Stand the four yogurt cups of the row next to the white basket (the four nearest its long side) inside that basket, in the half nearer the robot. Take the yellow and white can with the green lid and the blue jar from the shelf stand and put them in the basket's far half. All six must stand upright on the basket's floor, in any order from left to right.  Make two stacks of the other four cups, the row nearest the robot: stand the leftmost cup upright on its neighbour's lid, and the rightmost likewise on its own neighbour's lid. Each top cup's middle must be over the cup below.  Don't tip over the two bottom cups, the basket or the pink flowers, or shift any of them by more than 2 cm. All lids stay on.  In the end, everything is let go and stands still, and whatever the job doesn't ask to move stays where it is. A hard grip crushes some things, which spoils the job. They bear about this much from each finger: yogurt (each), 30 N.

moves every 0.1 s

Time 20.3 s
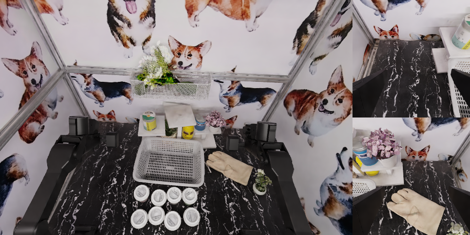C547 R576650359503562578600498497086 L421652361500565576600499501086

L501499502
L505496508499502500500
L510492517499503500500
L516489525499505500500
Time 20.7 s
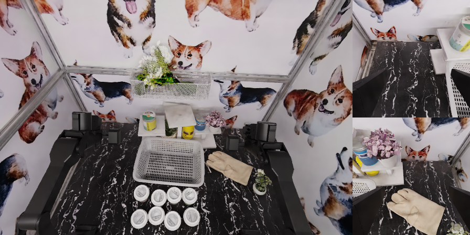C547 R576650359503562578600498497086 L423650366502566575600499498086

L522489532498507500500
L527491536497508500500
L532493540497508500500
L536497542497508500500
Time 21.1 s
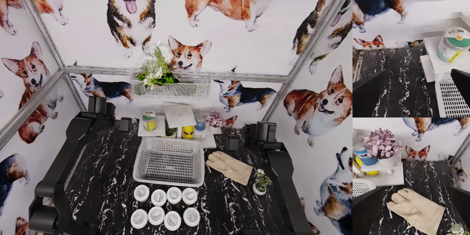C547 R576650359503562578600498498086 L435648381510569572599499487086

L539500542497508500500
L541504539497509500500
L542508535497509501500
L540512531497508501500
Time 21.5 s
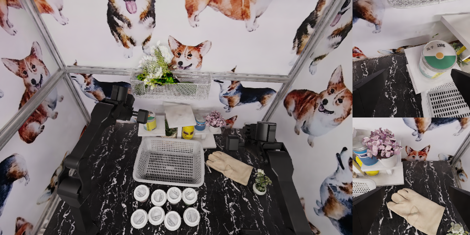C547 R576650359503562578600498498086 L452652395518573566597499475086

L536513526498506501500
L531512519498505500500
L523509513499504500500
L514505507
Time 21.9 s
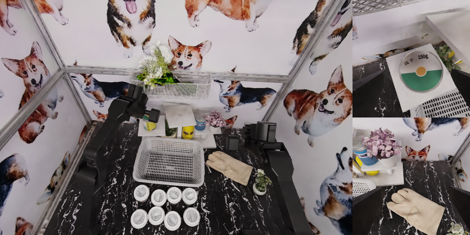C547 R576650359503562578600498498086 L464657402522575563595499468086

L506502503
L501498501
hold
hold
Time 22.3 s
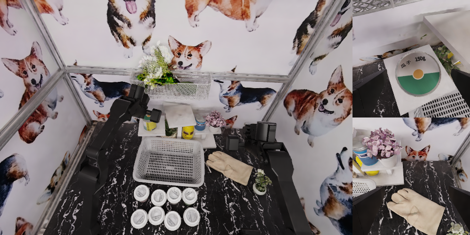C547 R576650359503562578600498498086 L465658402522575563595499468086

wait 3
R499499502
R495497508499501501500
R490494517
R485492524497502501500
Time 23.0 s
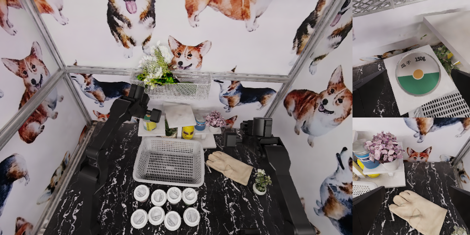C547 R573649363503564577600498497086 L465657402522575563595499468086

R479492531497502502500
R473493536497503502500
R466496539497503501500
R461499539496504501500
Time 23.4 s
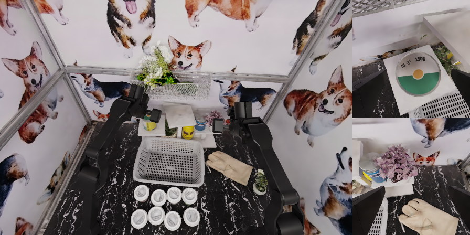C547 R562647378505567574600500494086 L465657402522575563595499468086

R456504538497504501500
R453508535498503501500
R452511531499503500500
R453513525499503500500
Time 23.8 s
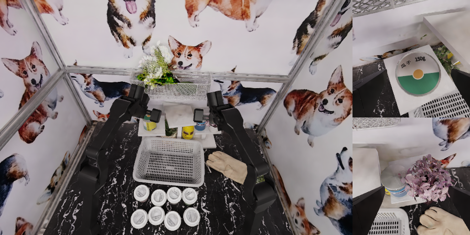C547 R544651393508570571599499490086 L465657402522575563595499468086

R457515520
R464513514500502500500
R472511509
R484506505
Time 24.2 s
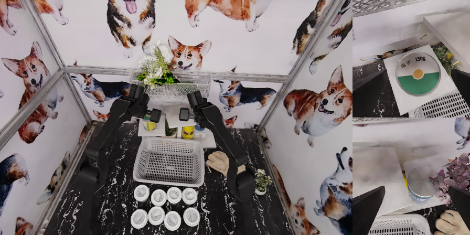C547 R531657398510570571599498488086 L465657402522575563595499468086

R494502502
hold
hold
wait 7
R503503505500500500487 L500503501
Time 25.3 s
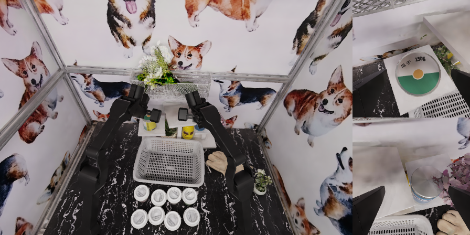C547 R530657399510570571599499487081 L465657402522575563595499468086

R506505510500499500487 L500505501
R507505511 L500506502
R506505510 L500505502
R506504509500499500500 L500505501
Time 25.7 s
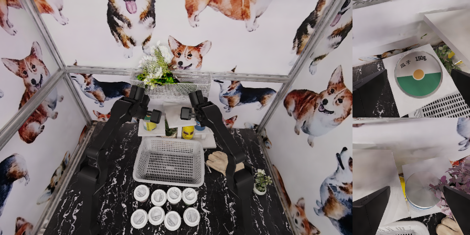C547 R533660403510570571599499488072 L465660403522575563595499468086

R505504508 L500505501
R503503507500498500500 L500504501
R504503506 L501503500
R502501503 L500505501
